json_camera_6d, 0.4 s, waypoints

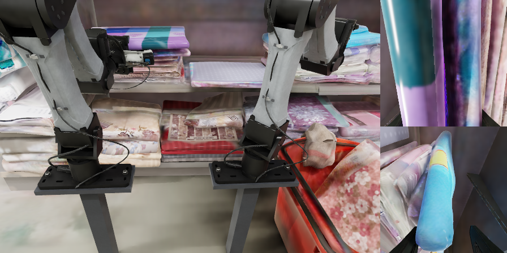R 408 -272 784, 15 -50 85, -10 -87 -49, 64. L -202 -254 755, 20 -60 77, 0 79 61, 65. Camera 319, 3 -84 -54
{"right": {"position": [0.408, -0.272, 0.784], "rotation": [-0.984, 0.009, 0.180, -0.097, -0.868, -0.486], "gripper": 0.064}, "left": {"position": [-0.202, -0.254, 0.755], "rotation": [0.980, 0.117, -0.159, 0.005, 0.791, 0.612], "gripper": 0.065}}

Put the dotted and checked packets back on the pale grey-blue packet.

{"right": {"position": [0.411, -0.273, 0.782], "rotation": [-0.982, 0.002, 0.190, -0.096, -0.868, -0.486], "gripper": 0.064}, "left": {"position": [-0.202, -0.254, 0.755], "rotation": [0.980, 0.117, -0.159, 0.005, 0.791, 0.612], "gripper": 0.064}}
